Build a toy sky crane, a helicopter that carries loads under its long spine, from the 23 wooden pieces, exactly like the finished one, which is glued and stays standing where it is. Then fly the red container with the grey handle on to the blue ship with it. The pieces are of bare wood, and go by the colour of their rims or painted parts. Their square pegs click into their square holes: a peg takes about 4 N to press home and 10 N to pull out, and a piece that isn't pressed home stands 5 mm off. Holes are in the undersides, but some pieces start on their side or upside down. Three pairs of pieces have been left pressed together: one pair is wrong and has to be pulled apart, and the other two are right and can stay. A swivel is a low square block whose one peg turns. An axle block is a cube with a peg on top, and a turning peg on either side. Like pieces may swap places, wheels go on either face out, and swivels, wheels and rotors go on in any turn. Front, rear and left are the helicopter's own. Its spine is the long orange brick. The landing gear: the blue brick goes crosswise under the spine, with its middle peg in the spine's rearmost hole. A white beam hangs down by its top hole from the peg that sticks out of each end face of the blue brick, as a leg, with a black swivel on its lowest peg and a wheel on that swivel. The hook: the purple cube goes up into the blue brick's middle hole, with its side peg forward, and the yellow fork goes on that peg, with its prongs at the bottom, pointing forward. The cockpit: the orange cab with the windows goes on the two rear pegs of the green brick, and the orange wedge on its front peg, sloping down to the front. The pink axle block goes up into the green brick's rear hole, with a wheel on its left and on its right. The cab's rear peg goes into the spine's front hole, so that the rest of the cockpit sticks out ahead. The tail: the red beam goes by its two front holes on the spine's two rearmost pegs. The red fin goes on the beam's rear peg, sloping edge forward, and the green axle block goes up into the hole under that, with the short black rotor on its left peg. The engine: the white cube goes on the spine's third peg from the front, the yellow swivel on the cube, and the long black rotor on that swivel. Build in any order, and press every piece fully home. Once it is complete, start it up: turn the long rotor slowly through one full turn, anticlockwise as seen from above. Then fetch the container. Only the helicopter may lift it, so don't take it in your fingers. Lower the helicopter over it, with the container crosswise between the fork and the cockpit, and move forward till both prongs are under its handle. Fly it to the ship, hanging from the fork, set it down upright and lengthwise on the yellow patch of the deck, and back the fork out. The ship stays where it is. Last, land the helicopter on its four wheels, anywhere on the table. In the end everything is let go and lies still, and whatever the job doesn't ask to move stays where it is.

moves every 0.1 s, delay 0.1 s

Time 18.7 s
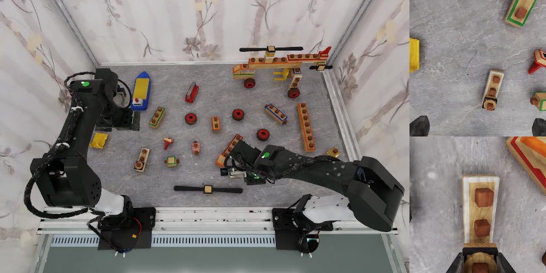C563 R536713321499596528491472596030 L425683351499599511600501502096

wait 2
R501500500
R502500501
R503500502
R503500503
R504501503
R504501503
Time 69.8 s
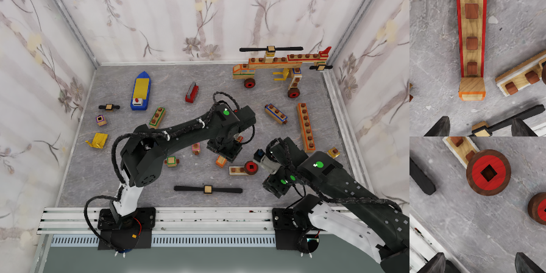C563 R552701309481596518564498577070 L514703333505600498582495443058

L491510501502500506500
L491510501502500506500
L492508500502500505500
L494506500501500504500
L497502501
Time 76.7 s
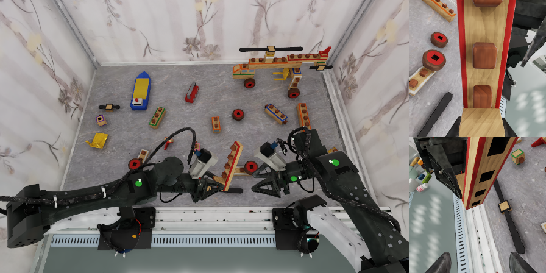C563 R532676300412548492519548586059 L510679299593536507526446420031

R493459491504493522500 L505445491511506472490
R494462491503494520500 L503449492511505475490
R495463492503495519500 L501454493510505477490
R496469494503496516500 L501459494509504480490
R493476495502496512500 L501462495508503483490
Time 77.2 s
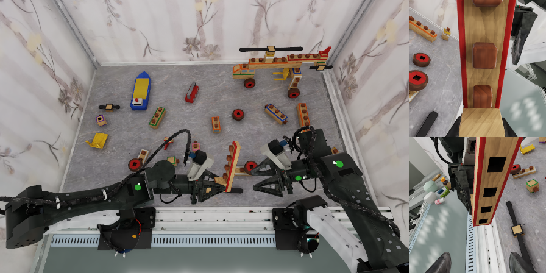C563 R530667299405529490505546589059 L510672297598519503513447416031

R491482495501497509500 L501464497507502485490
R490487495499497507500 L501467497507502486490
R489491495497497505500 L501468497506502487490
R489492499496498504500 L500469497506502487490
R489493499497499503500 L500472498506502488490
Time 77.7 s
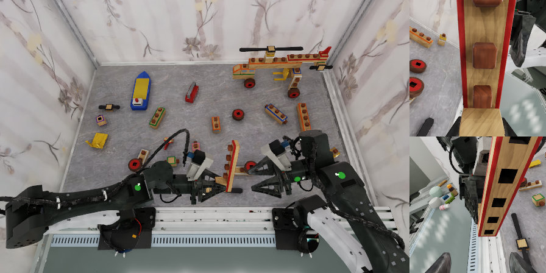C563 R527663298403522489499543590059 L511669297599514502509448415031

R492494501 L500476499505501490490
R495495502 L500484500504500493490
R497496503 L500490501503500496490
R498497501 L500494501
R499498500 L500498501
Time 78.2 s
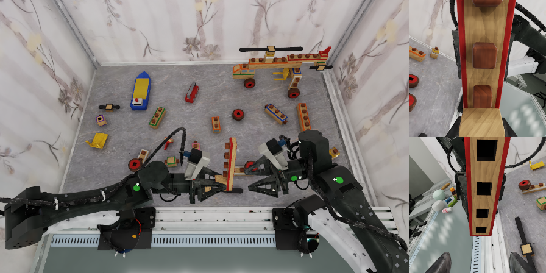C563 R525662298403520488499545589059 L511663296600504501503451413031

hold
hold
hold
R491501498
R484504498499501500500
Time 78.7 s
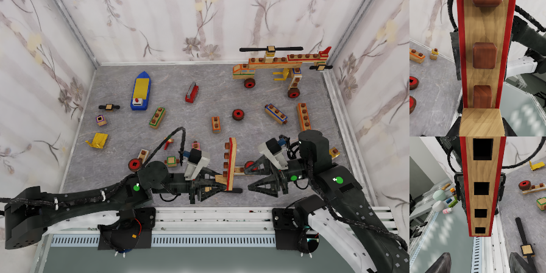C563 R524662298403520488498546589059 L511663296600504501503452412031

R479504499
R480501505500505500500
R485496510501506501500
R487496511502506501500
R488499510501505501500
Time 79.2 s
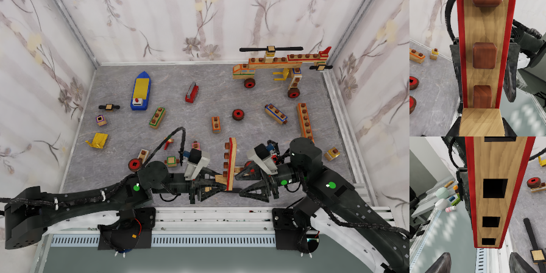C563 R518663295403520485496547588059 L511663296600504501503452412031

R488501506501503500500
R492501506501503500500
R492499506501503501500
R492499506501503501500
R490500504
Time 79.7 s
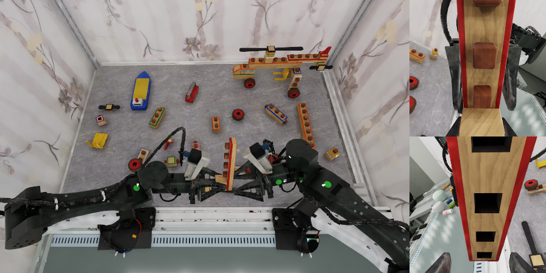C563 R515664295403520486498547588059 L511663296600504501503452412031

R491500504
R493499505502502501500
R496498506502502501500
R498498505502502501500
R498498504
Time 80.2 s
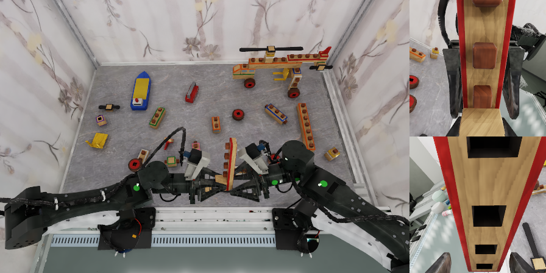C563 R513665295403521487498547588059 L511663296600505501503451413031

R499498504
R499498503
R499498503
R499499502
hold
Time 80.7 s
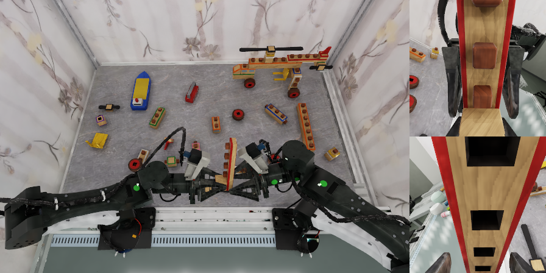C563 R512664296403520488499547588059 L511663296600505501503451413031

hold
hold
hold
R500500500500500500460 L500500500
R500501500500500500460
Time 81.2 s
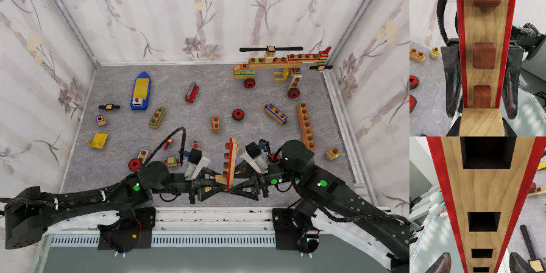C563 R512664296403520488499546589049 L511663296600505501503452413031

R500501500500500500460
R500501500499500500470
R500501500500500500470
R500501500500500500470
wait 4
R501503500499500499490 L499501501
R502505499498500498490 L498501501
R503507499497500497490 L498501501
R503508498496500496490 L497501501500499500490
R504509497496498497490 L497501501
R504510496495496498490 L497501502
R504510495495499498490 L496501502
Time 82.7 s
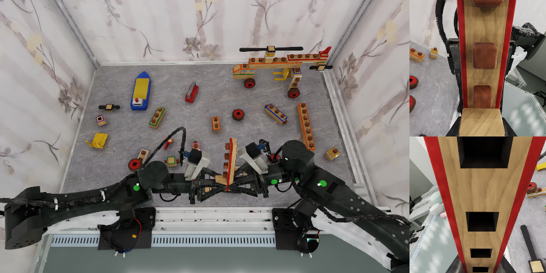C563 R512664296403520488498546589031 L511663295600505500503451413031

R504511495495501498490 L496501502
R505511495494502494490 L496500502
R506514497494503490490 L496498502
R506513496493500490490 L496498502
R507512495493496490490 L495497502
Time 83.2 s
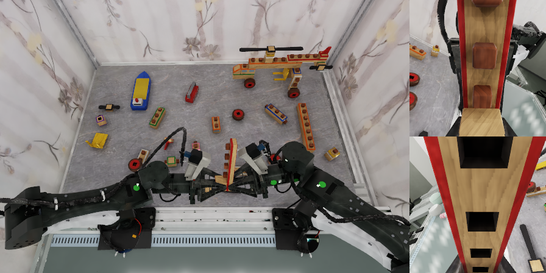C563 R512665296403520489500547588031 L511664295600507500504451413031

R506510494494495495490 L495497502501498498490
R506509493494495498490 L495497503501498497490
R505509493494498498490 L495497502501498498490
R505510493495501498490 L496497501
R507508495495501497490 L493497500
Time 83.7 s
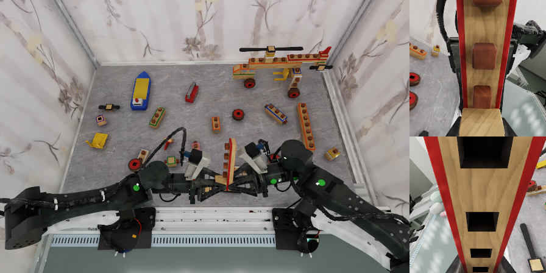C563 R512665296403520488498547588031 L510664296600507501504451413031

R509506497496501497490 L491496499501500498490
R510505497497499497490 L489497499
R510502497498498498490 L491499499
R509500497500497499490 L492505499500501501490
R508494495502496501490 L493510498499502503490
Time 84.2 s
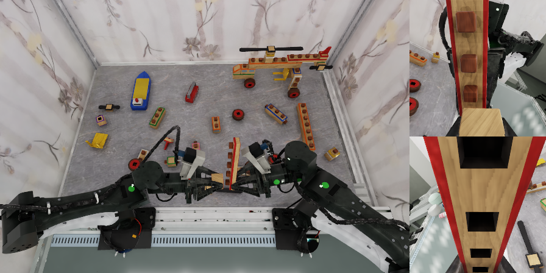C563 R515667297403521491502549587031 L508659296600501502503453412031

R506492493503496502490 L495514498498502504490
R504491493503495502490 L497517497498502505490
R502491493502496502490 L498519498497502506490
R502492494502496501490 L498519498497501506490
R502491495502497501490 L498518499497501506490
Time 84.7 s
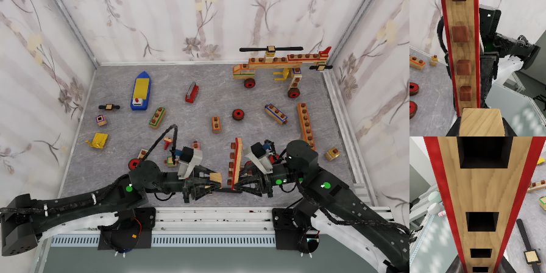C563 R516667297403521490502548588031 L507659296600500501501453412031

R502491495502497501490 L498516499498501505490
R501490496502497502490 L499509499499501503490
R500491497502498502490 L499504499
R500494498
R500497499
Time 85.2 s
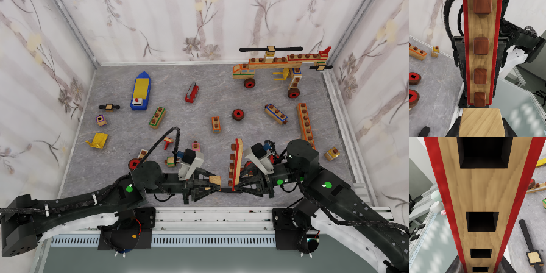C563 R516665296403521488499547588031 L506663295600505500503451413031

hold
hold
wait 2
L485499501
L470498501
L473498499
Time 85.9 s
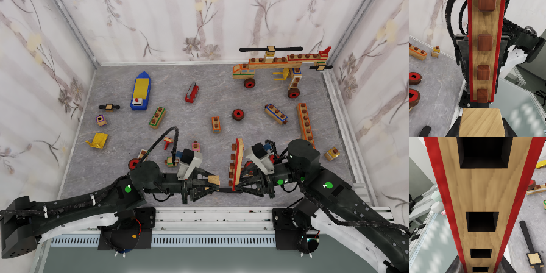C563 R516665296403520488498546589031 L504663296600504501503452412031

L483505510499497507490
L493516525497493515490
L496516527497492515490
L498507531499491513490
L500504532500492513490
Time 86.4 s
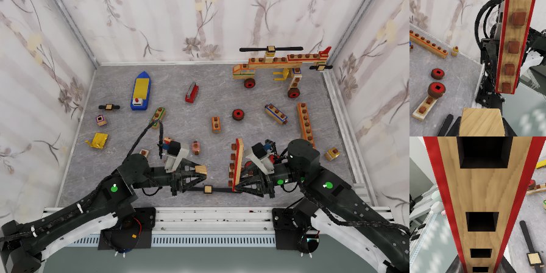C563 R516665296403520488498546589031 L496665305598513512517453413031

L501503532500492513490
L498504536500491513490
L496505537500490514490
L495505537500490513490
L492504538500490513490
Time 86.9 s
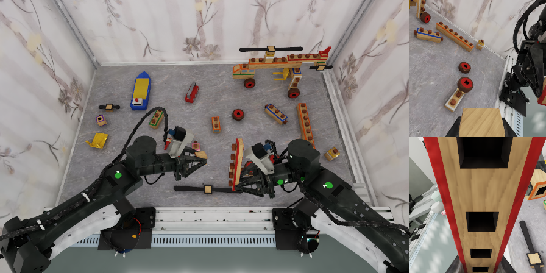C563 R516665296403520488498546589031 L496668318593529523535456417031

L489508539499490514490
L487507539499490514490
L486507539498491514490
L483510539497491514490
L481512539496491515490
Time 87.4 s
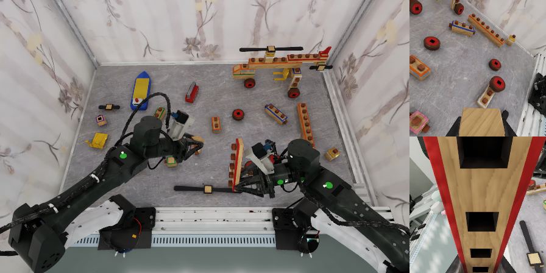C563 R516665296403520488498546589031 L491673336581547535554461426031

L478514537496491515490
L477513536495492515490
L475514535495492515490
L481510525496495511490
L479511522495495511490
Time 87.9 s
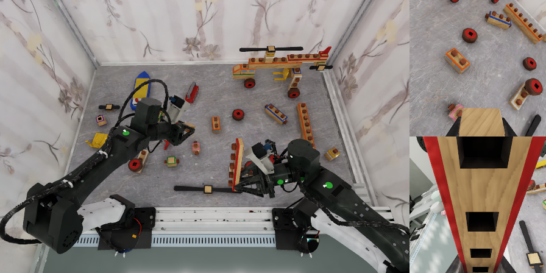C563 R516665296403520488499546589031 L484679350569561540568466434031

L476513522493495511490
L471514529492494512490
L478512522494495510490
L476514518493496510490
L473515517492496510490
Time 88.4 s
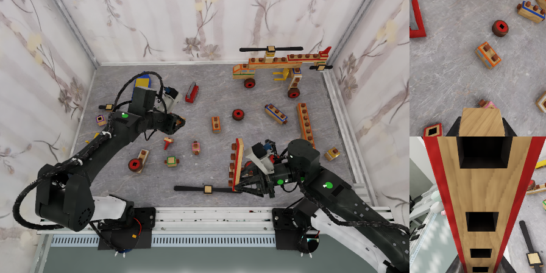C563 R516665296403520488499546589031 L475684360558571540576471442031

L466516523490495511490
L473514516491496509490
L473515511490497509490
L471516509489498508490
L464519514488496509490
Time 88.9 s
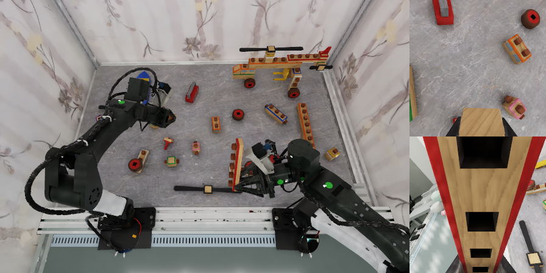C563 R516665296403520488499546589031 L464690368548580536582474449031

L471516510490497508490
L472518505488498507490
L470518503487498507490
L463520506486497507490
L470517502488498506490
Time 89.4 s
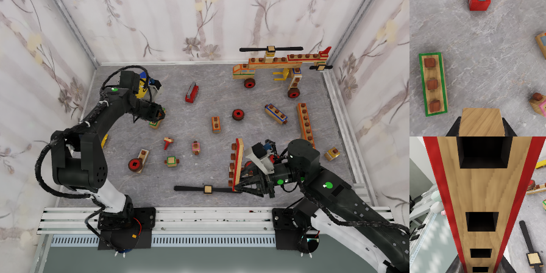C563 R516665296403520488499546589031 L451696375540587529586475456031

L475516497488499504490
L479514495488500503490
L479513496489500503490
L481513496489499503490
L485511494490499503490
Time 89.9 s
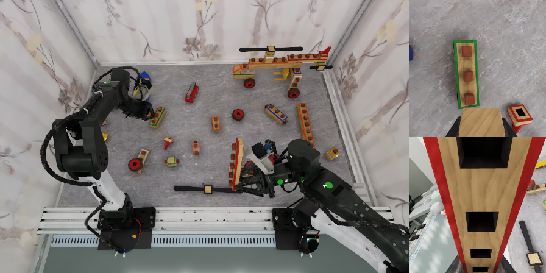C563 R516665296403520488499546589031 L440701377535591522589475461031

L491508493491500502490
L495509493493500501490
L498510494493500501490
L500512495493500501490
L500514495493499501490
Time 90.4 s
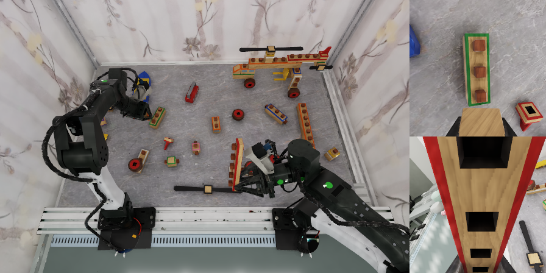C563 R516665296403520488499546589031 L438704377534592519589475462031

L500514496494499501490
L501512497495499501490
L501510496495499501490
L501510495494499501490
L501509494494499501490
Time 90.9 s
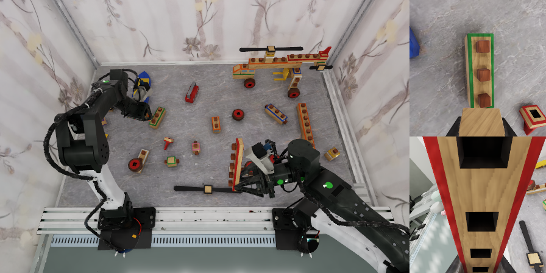C563 R516665296403520488499546589031 L438705378534592519589475462031

L501508493494499501490
L501507493494499501490
L501507493494499500490
L501506494495499500490
L500504495496499500490
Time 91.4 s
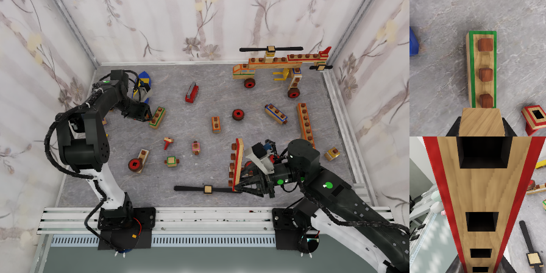C563 R516665296403520488499546589031 L438707378533593516589474463031

L500500497
hold
hold
hold
hold
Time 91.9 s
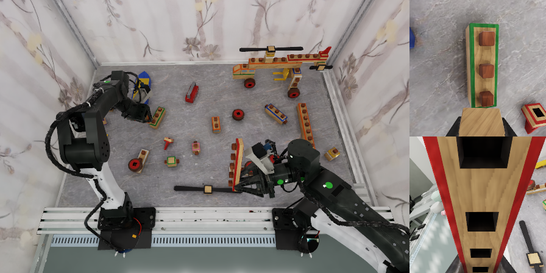C563 R516665296403520488499546589031 L438708377533593515590474464031

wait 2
L502502501
L504505501
L505507501499501500490
L506508500
L507508501
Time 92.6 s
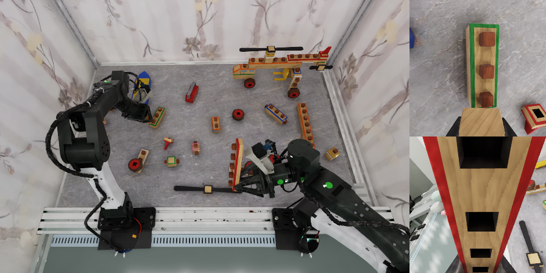C563 R516665296403520488499546589031 L438709377533593513590473465031

L507506502
L505504502
L504503502
L503503502
L503503501
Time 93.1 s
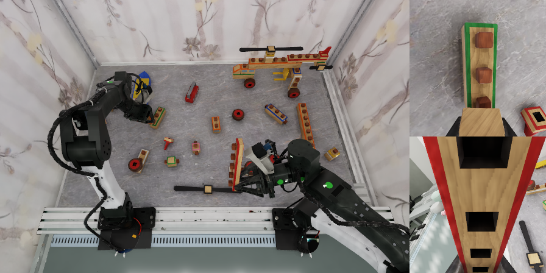C563 R516665296403520488499546589031 L439710377533594513590473465031

L503503501
L503503501
L502503500
L501503499
L500502498
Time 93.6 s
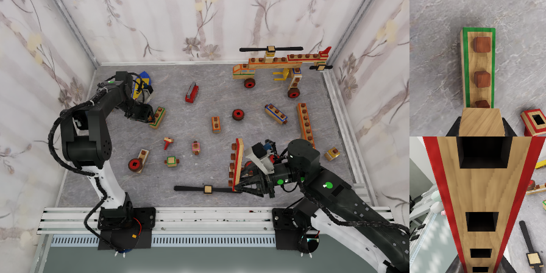C563 R516665296403520488499546589031 L440710378533593514590474464031

L500502497
L500502497
L500501498
hold
hold
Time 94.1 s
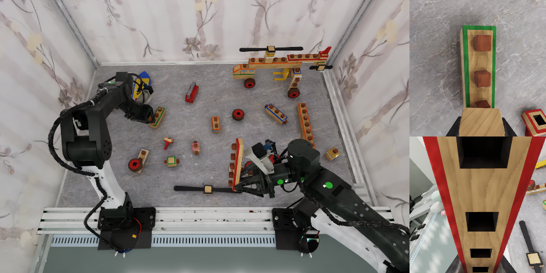C563 R516665296403520488499546589031 L440710377533593513590474464031

hold
L502500501
L504500503
L505500504
L505500505
L504498506
L505498506
L505498506
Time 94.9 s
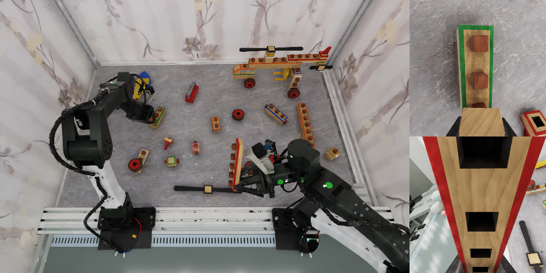C563 R516665296403520488499546589031 L441711377533594512590474465031

L504498506
L504499506
L503498506
L503499505
L501498503
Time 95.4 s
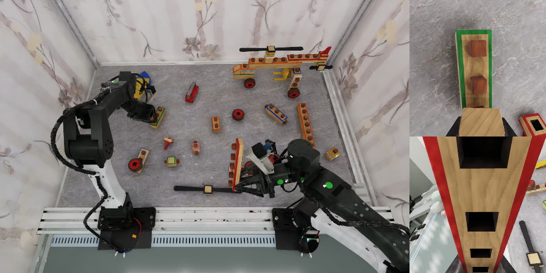C563 R516665296403520488499546589031 L442711378532594512590474464031

L500498502
L500498502
L501498502
L500498502
L500498501
L500498501
L500498501
L500498501
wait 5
L500500501501498499490
L500501502501496500490
L501502501501496500490
L501504499
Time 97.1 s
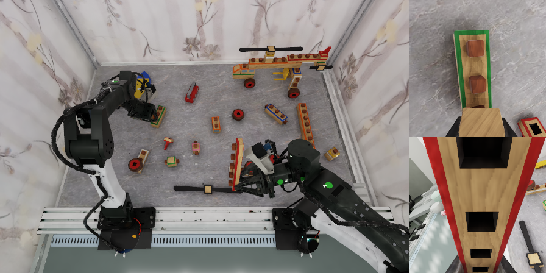C563 R516665296403520488499546589031 L442711380533593514590474465031

L501505497
L501506495
L501506494497500503490
L501507493495500506490
L501507493493500511490
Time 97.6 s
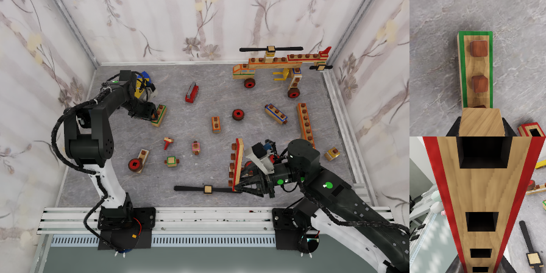C563 R516665296403520488499546589031 L443711381533593516590474466031

L499507494491499515490
L496508494489499519490
L494509492487498521490
L491510490486498523490
L490512488485497524490
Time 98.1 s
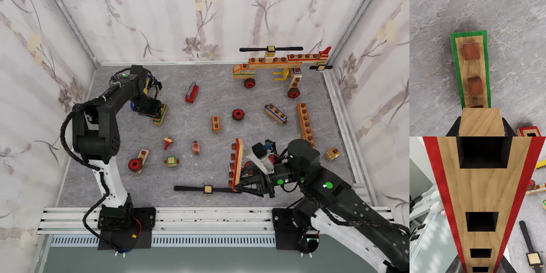C563 R516665296403520488499546589031 L445710383519598511593486466031

L488517483486498519490
L487523480486498514490
L487524479488498510490
L488526478488498508490
L488526478487499506490
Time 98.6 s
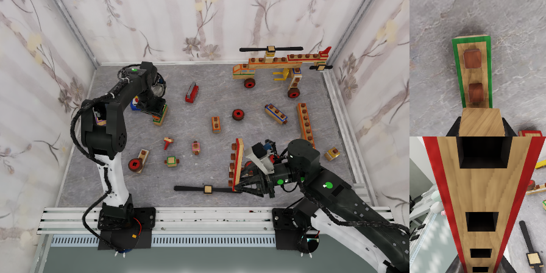C563 R516665296403520488499546589031 L446711384507600507594495467031

L488526479487499504490
L488525478489499505490
L490526478492499506490
L490526478491499509490
L490526478490499512490
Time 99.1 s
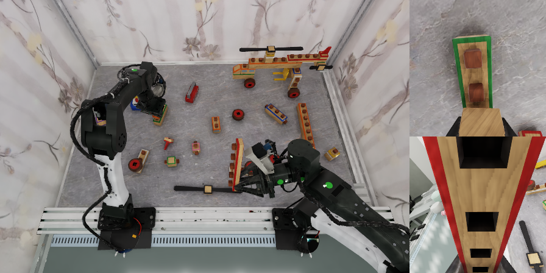C563 R516665296403520488499546589031 L446711384508599508594495467031

L488526478486499511490
L488526478484499510490
L488525478483499506490
L488525478485499503490
L489525478489499502490
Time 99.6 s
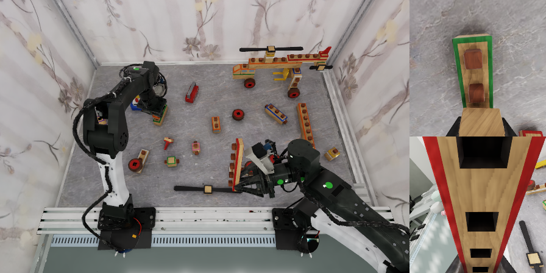C563 R516665296403520488499546589031 L446711384504600504595497468031

L490525478492500501490
L490525478493500504490
L490525478494500507490
L490526478490500507490
L489526478487499507490
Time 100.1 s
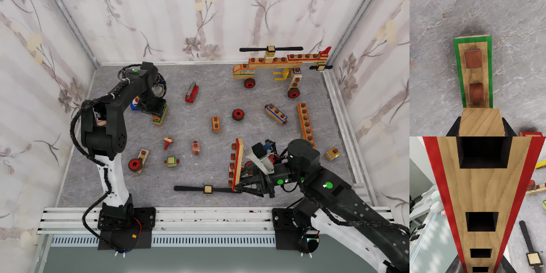C563 R516665296403520488499546589031 L446711384506599508595497468031

L489519482488499506490
L490511485490499506490
L490509486492499506490
L490506487494499505490
L490506488494499505490
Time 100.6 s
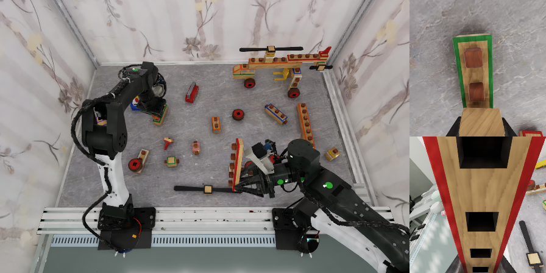C563 R516665296403520488499546589031 L446711383506600506595497468031

L491506489495499505490
L492506489495499505490
L491506489495499505490
L491506490495499505490
L491506489495499505490
L493506490495500504490
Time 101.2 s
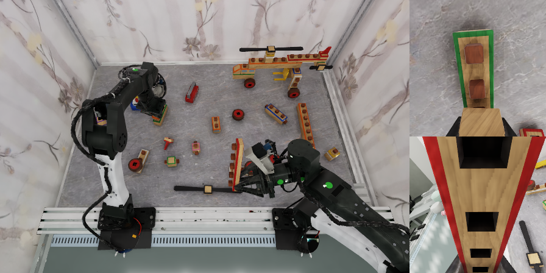C563 R516665296403520488499546589031 L445711383504600505595497468031

L495506493496500503490
L496505494497500502490
L498504496
L498504496
L498504496
L497504496
L498504496
L498504496
L498504496
L498504496
L498504496
L498504496
L498504496
L499497498499500501490
L500490500500500500490
L498489499501500497490
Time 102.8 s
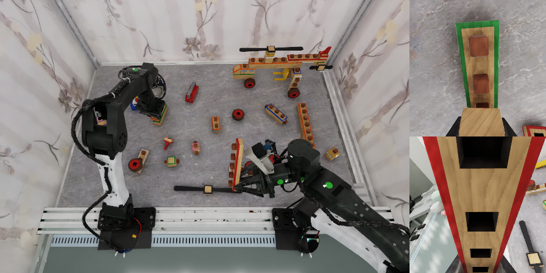C563 R516665296403520488499546589031 L444711381502600503595499468031

L497489499504500493490
L498489499507500486490
L496489497509500482490
L497489499509501484490
L499488501510502484490
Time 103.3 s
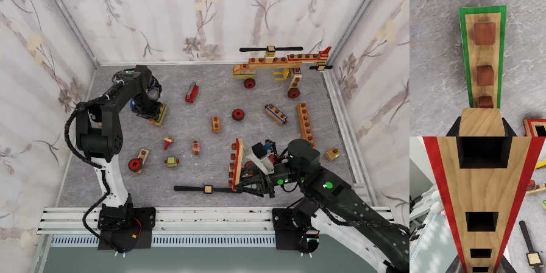C563 R516665296403520488499546589031 L440711377511599503595491471031

L504486507513503482490
L508478514516503482490
L508470521520502482490
L509466524521503483490
L510468523520503486490
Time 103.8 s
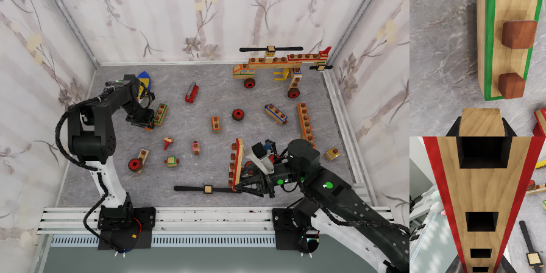C563 R516665296403520488499546589031 L438716372521598501594480472031

L511470522517503489490
L511471522516503491490
L510471522516503492490
L510471521515502493490
L509471521515502493490
